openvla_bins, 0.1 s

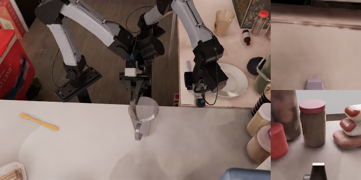R -6 36 724, -8 89 -45, -99 -2 13, 15. L 248 -3 958, 5 47 88, -100 2 5, 38. Camera 777, -4 -62 -79

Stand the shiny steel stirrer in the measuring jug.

128 128 128 128 128 128 0 128 128 128 128 128 128 106
